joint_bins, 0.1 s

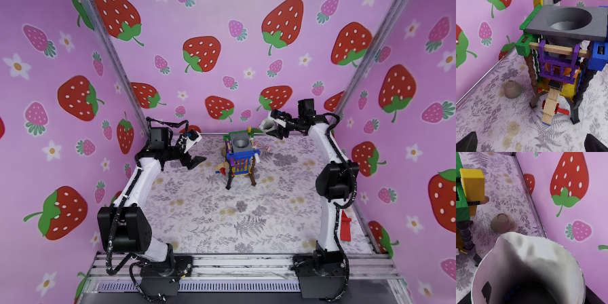R joints 4 128 130 -49 -46 -61, 550 -149 264, 44 74 -50, 89 -29 36, 70. L joints 0 86 76 -33 44 45, 396 186 268, 51 -71 -49, -85 -50 -15, 94. Camera -124 55 882, 64 0 -77, 0 -100 -1

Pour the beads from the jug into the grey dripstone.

135 126 135 118 140 126 79 128 128 128 128 128 128 255
